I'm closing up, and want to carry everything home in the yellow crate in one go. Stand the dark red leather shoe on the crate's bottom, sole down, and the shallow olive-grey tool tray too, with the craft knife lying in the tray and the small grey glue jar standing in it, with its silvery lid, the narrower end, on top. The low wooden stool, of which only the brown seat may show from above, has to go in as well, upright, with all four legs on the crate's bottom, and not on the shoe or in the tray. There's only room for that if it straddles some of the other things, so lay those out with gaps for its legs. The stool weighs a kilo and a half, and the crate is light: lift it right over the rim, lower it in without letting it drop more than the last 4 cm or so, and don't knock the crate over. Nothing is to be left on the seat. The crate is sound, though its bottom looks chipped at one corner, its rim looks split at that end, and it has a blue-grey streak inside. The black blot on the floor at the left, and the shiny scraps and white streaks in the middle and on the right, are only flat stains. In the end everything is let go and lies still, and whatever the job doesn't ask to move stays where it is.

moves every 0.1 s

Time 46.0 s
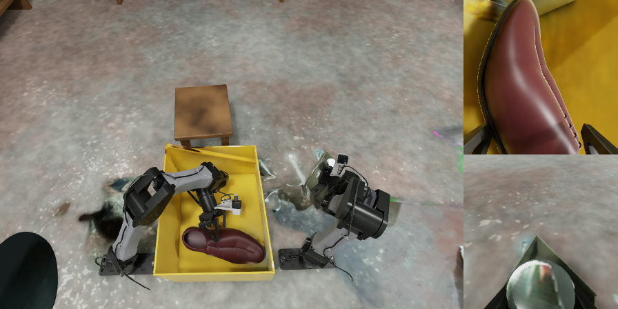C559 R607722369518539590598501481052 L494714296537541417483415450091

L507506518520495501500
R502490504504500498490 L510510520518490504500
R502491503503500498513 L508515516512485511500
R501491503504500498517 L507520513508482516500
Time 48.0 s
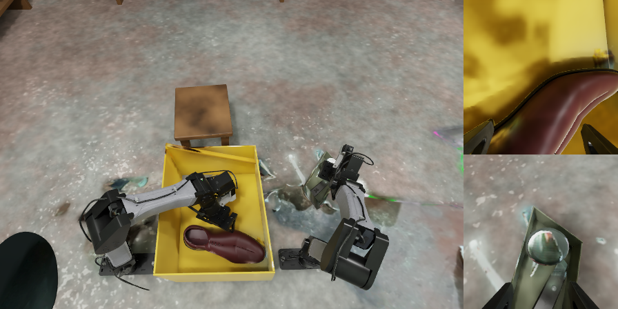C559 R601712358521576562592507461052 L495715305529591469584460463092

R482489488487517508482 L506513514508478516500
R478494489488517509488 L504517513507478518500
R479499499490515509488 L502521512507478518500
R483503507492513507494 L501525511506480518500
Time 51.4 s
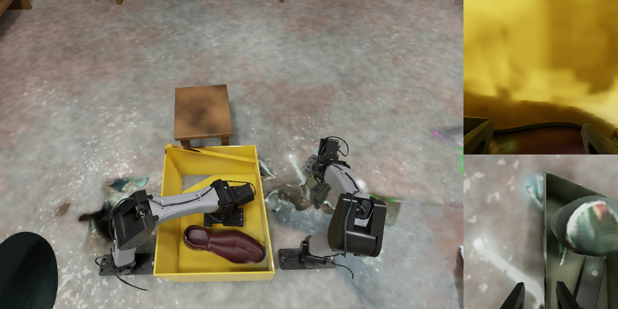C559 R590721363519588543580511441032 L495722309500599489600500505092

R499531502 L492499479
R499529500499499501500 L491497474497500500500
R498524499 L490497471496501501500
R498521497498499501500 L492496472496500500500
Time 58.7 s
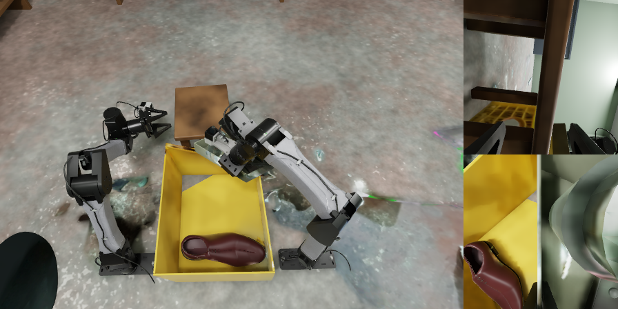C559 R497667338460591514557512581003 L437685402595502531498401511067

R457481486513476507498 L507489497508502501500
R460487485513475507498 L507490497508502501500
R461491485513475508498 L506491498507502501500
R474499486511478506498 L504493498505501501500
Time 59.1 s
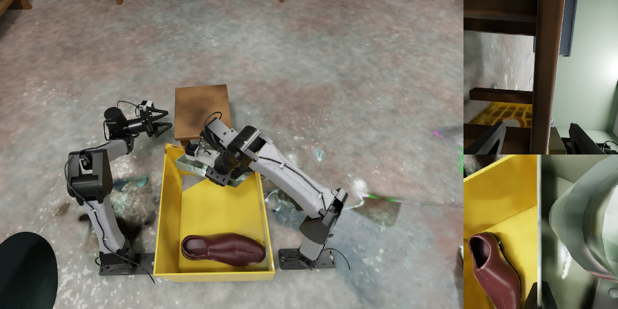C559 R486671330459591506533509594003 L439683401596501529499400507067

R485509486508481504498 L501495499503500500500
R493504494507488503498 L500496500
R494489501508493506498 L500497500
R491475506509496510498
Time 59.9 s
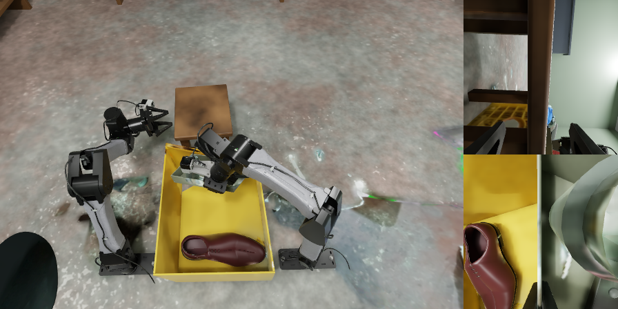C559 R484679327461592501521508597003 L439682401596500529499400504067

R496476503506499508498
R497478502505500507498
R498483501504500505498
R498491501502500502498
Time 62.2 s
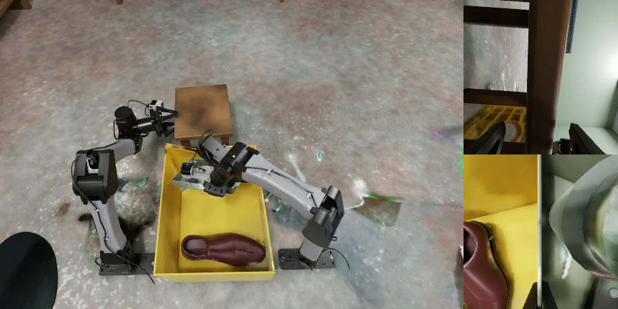C559 R483688327460592501515505599003 L450683401596500527498400507067

R492520492504491510498 L525499519503497501500
R494518491503491511498 L519501519503497501500
R495519490503491510498 L515506518501497501500
R497521490502491510498 L508511516500497500500
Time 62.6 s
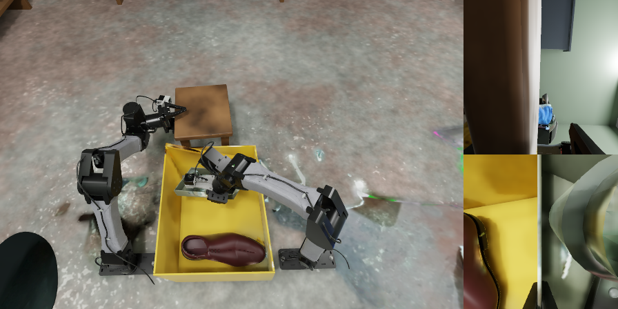C559 R484699325460592500510504599003 L457679403597500526499400503067

R499523489502492509498 L502514514499497500500
R500523489502492510498 L498516513499497500500
R500522490502493510498 L498514513499497500500
R499521491502493510498 L498513512499497500500
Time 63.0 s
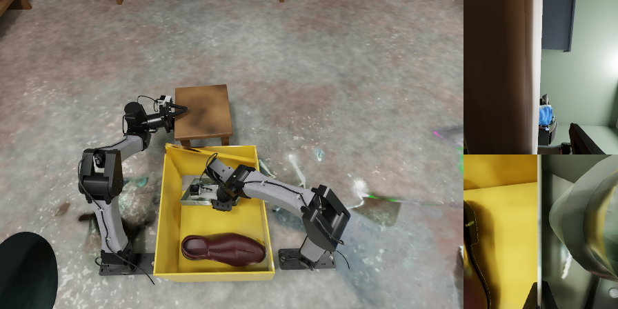C559 R487713321460592497503505600003 L458679403596500526499400503067

R498518493501494510498 L498513512499497500500
R497511495501496509498 L498511510
R496508495501497509498 L498506506
R495508495500497508498 L499499503
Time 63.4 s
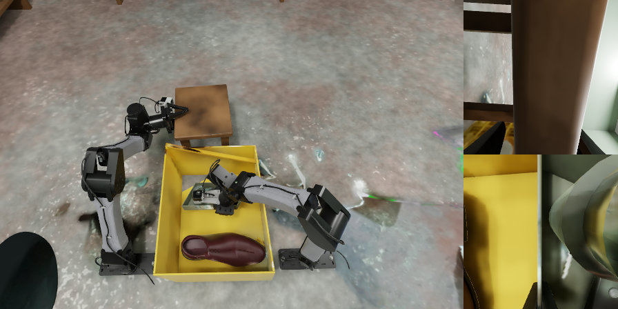C559 R488720320459591497500503600003 L458683406596500528499400506067

R497509495499498506498 L499497501
R498508495498498505498 L499497501
R498507495498498505498
R500509493498498504498 L499499500501500501460
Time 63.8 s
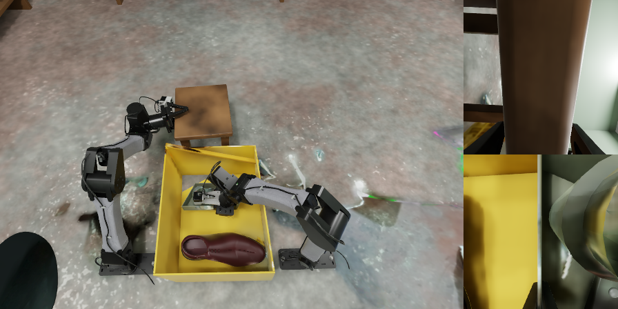C559 R487721321457590498499502600003 L458683406596500529499400505057

R501511492497498503498 L499500499501500501460
R502512491496498502498 L499500499500500500460
R502512492496498502498 L499500499499500500472
R502513492496498502498 L499501499499500500475
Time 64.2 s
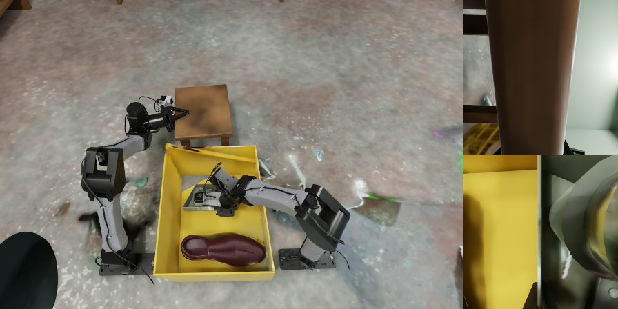C559 R487723320457590498499502600003 L458682406596500529499400503026

R502512492496498502498 L500501499499500500475
R501510492496498502498 L500501499499500500475
R501508492496498502498
R500507493497498502498
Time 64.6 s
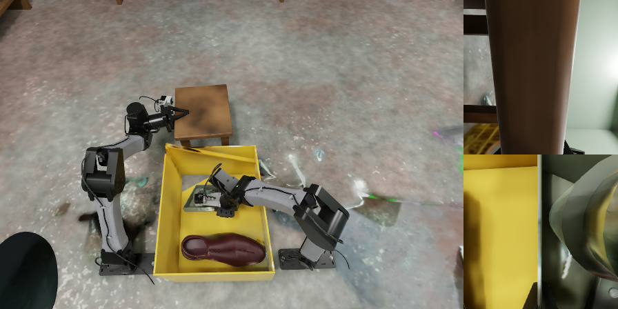C559 R488724320457590497499502600003 L458682406596500529499400503026

R501507492496498502498
R501507493496498502498
R501506493497499501498
R501504496
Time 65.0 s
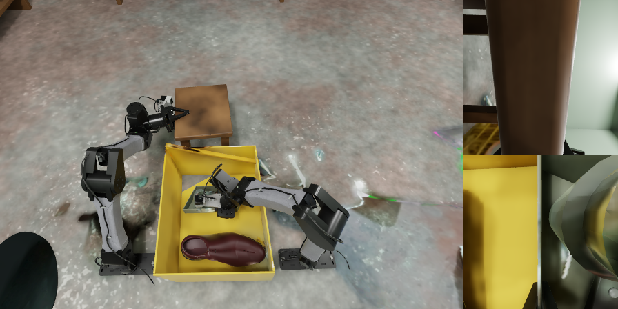C559 R488725319456590496498503600003 L458682406596500529499400503026

R501504496498500501518
R501504496498500501518
R502504495498500500513
R507504496498500496500
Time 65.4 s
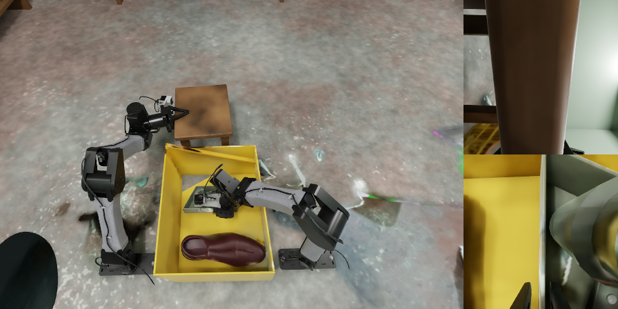C559 R486725319452587495497504600020 L458682406596500529499400503026

R508504497498501495500
R508504497498501495500
R508504497498501495500
R507503498499501496500
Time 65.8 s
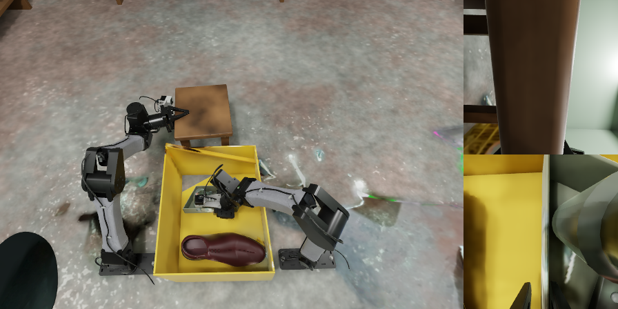C559 R487725318453588494497505600020 L458682406596500529499400503026

R505502500499501497500
R503501501
R501501502
R500500502
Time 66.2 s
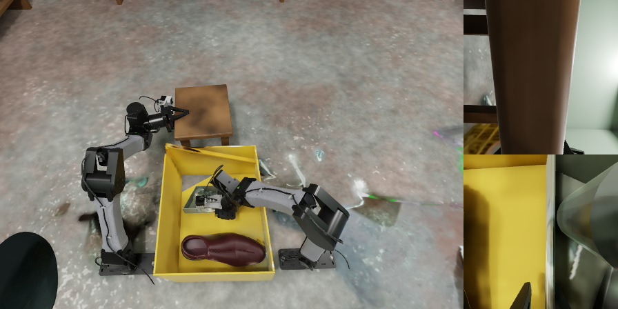C559 R488726317455589493497506600020 L458682406596500529499400503026

R499500503
R499500503
R499499502
R499499502
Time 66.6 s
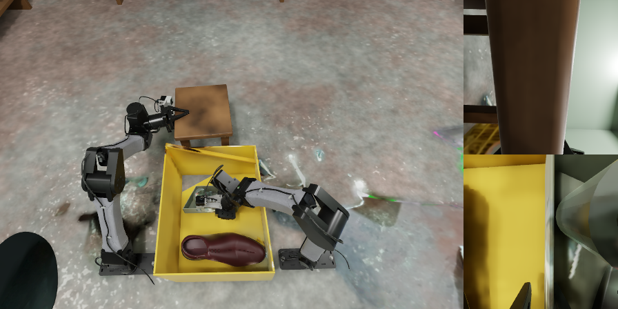C559 R488726318455589493497506600020 L458682406596500529499400503026

R498499502
R498499501
R498499501
R498499501
R498499501
R498499501
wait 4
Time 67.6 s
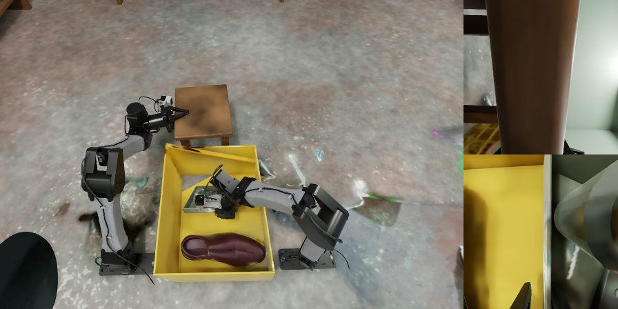C559 R488726318455589494497506600020 L458682406596500529499400503026

R506491499499500498512 L500494502498500500490
R512483498498500496512 L500487504
R515472499498502496508 L500473507
R518463501499504496500 L500459509
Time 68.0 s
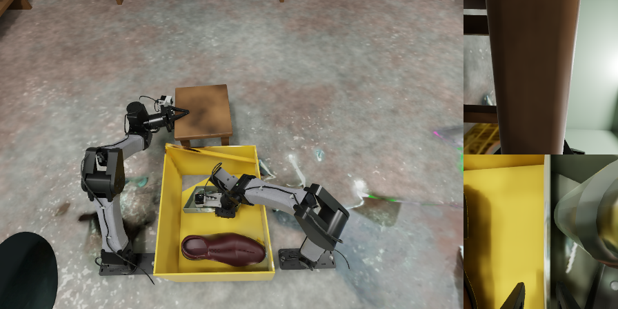C559 R489722318458590492498508600032 L458682406596501529500400504026

R519455503501506498500 L500446511500500499490
R518452503501508498500 L499435511
R521453502501510497500 L499424508504499498490
R518469500500508497500 L499428505506500497490
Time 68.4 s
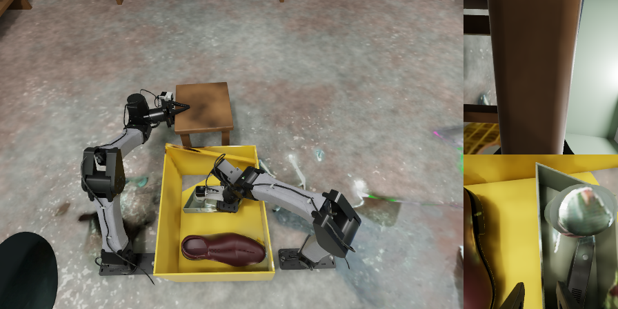C559 R491709320458591497504505600033 L458679410595505530501401513026

R520470499499509497500 L498418502510500497490
R518480498499507497500 L499421499513501497490
R514484499500506498500 L499423497515501497490
R510488499500504500500 L499426495517502497490
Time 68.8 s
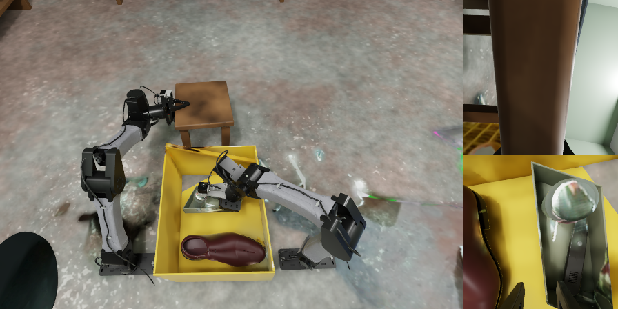C559 R494705320460592498509506599033 L458678412595507531502402518026

R508491499 L499426494518502497490
R506491499 L500426494518502497490
R506491499 L499427494518502497490
R505492500 L499428493518502497490
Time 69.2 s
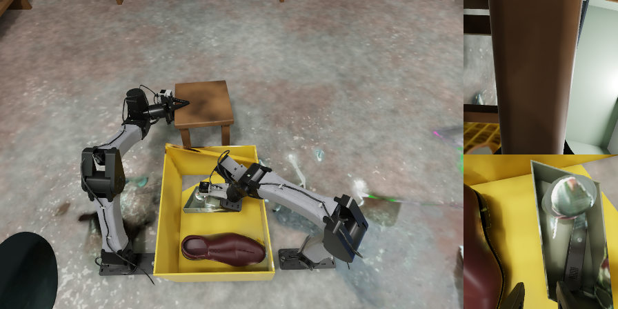C559 R495703320460592499511506599033 L458677413594508532501402521026

R508482502501504500500 L501417492520503497490
R507487501501504499500 L501420491522503498490
R504490501 L502424489525504499490
R502497500 L502430488529504500490
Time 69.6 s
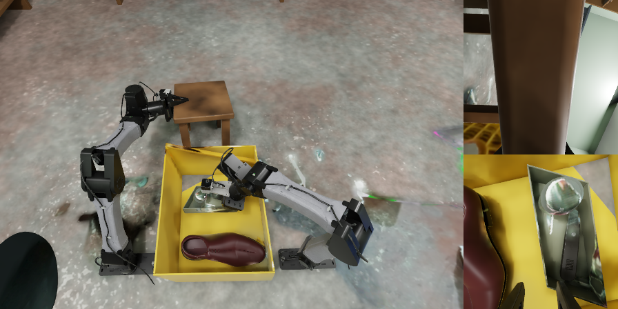C559 R497699320460592501514505599033 L458674414594509533498405530026

R506488502500504499500 L503416488532503500490
R504488502500503500500 L503416488533503500490
R503489502 L503417487533503500490
R501495500 L503420487535503500490
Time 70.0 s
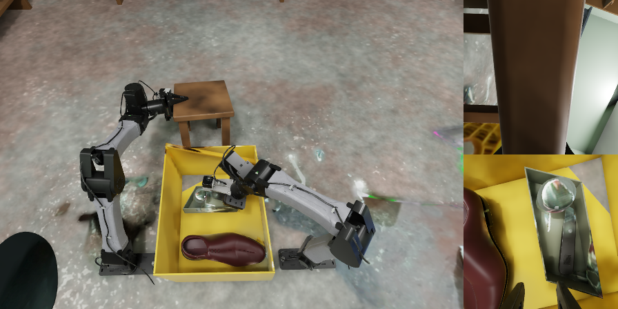C559 R498696321460592503517504598033 L458673414594509532498405532026

L503422486535503501490
L502422487536503501490
L503421487536503501490
L503423487536503501490
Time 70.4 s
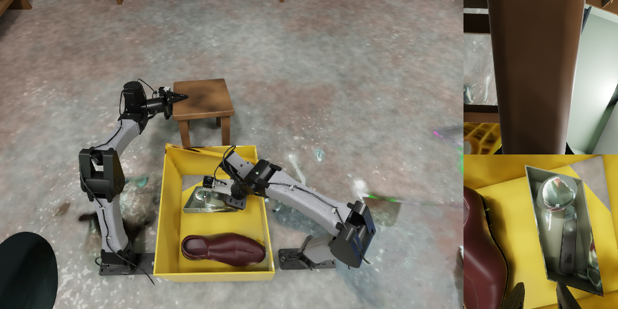C559 R499696320460592502517505598033 L458669414594508533498404530026

R504488504501504500500 L503417485535503500490
R510476506502507500500 L504419486531502500490
R516467509502511501500 L505429487526501499490
R521464510502512501500 L505442491520499499490
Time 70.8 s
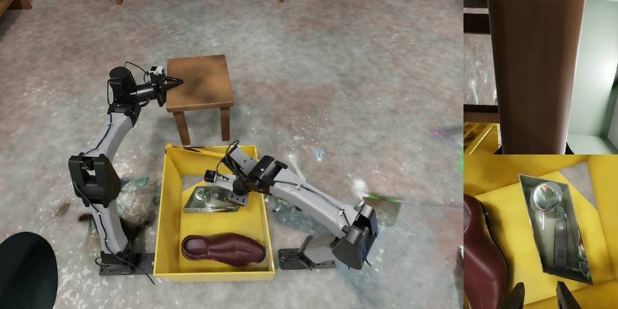C559 R500690322459591506522503597033 L458647410595501531498400510026

R524467510501513501500 L504456495515497498490
R525471511501514500500 L504464501511495498490
R528475512500514500500 L504469505507493497490
R529476512500515501500 L505469508506490496490
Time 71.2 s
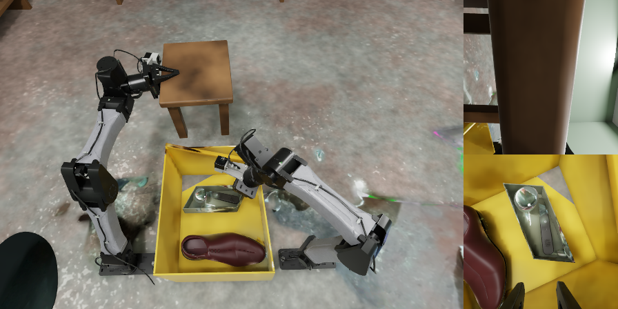C559 R507679327458590515536501593033 L459630403597497525498400497026

R532478513500515501500 L505467506506489495490
R533480511500515501500 L506464504507489495490
R535484511500516501500 L507463502508488495490
R536487510500516501500 L507462500508487495490
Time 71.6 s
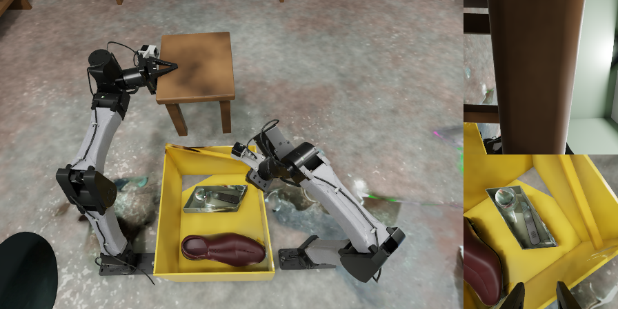C559 R519671332460588524554501584033 L461618396597495524496400494026

R537489509501516501500 L507466497508487495490
R537490509501516501500 L508470496507487495490
R537492509501516501500 L508477496506487496490
R538494509501517501500 L508485498504486496490
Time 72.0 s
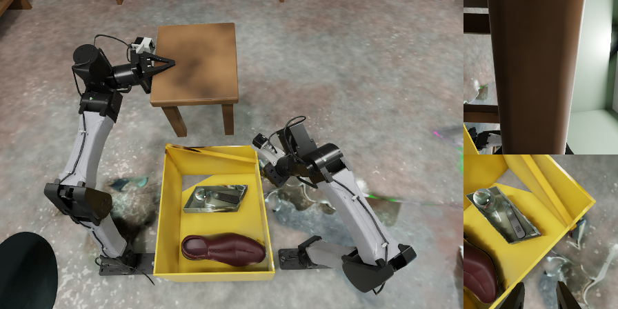C559 R530667335463587532567501574033 L463606384598494520496401489026

R538496509501517500500 L509497502502486496490
R538498508501517500500 L509508507500486497490
R538500508501517500500 L510519514498485497490
R538502508501517500500 L510527521496485498490
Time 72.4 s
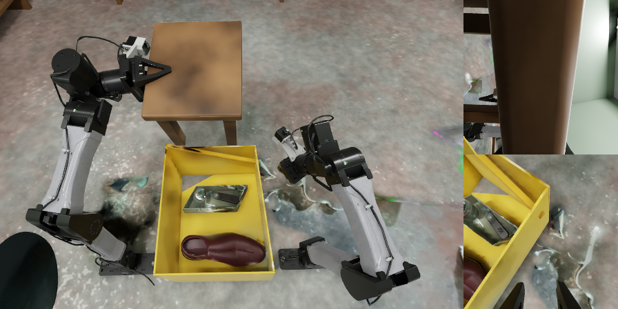C559 R545663338470585543582500557033 L466594363599492515495402481026

R539504507501517500500 L510533526494484498490
R539507506500517500500 L510535529493484498490
R539509506500517500500 L510535529493483498490
R537510506500517500500 L510533529494483498490
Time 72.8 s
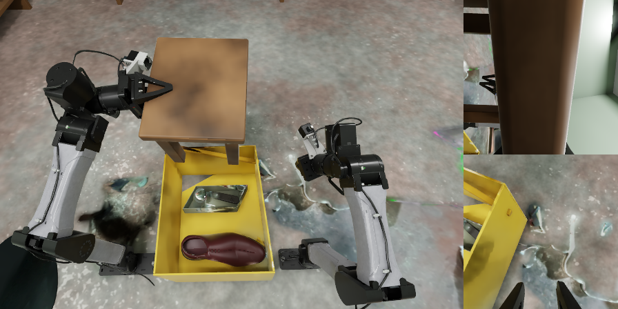C559 R559662339480584551593499538033 L469595350599494512496401485026

R537510506501516501500 L510532528494483498490
R537508507502516501500 L511531527495484498490
R537508507502516501500 L512532526495484498490
R535507507503515501500 L513533527494485499490
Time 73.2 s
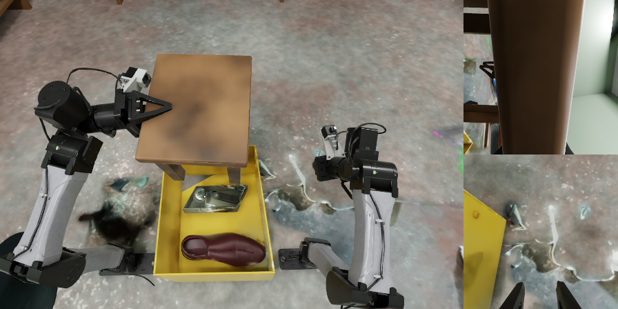C559 R573663338492584554599499516033 L470596337599494511495401487026

R521506508503509501500 L514534528494485499490
R509505509503503501500 L515535529494485499490
R499504509503498501500 L516537531494485500490
R498505509502498501500 L516537533494486500490
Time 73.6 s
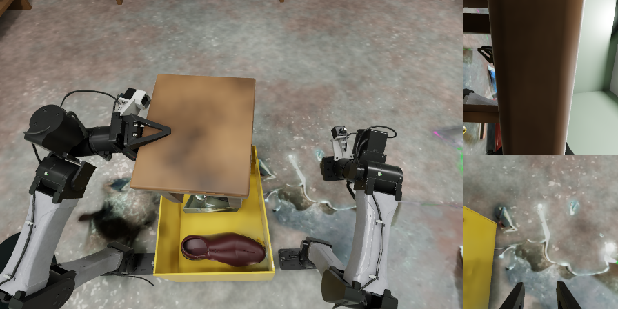C559 R577664338496584555600499509033 L471598323599494508495401490026

R497505509502497501500 L516534546495485500490
R497505509502497501500 L516533548497485500490
R497503508502497501500 L517532551498485500490
R497501506 L518532551498485499490
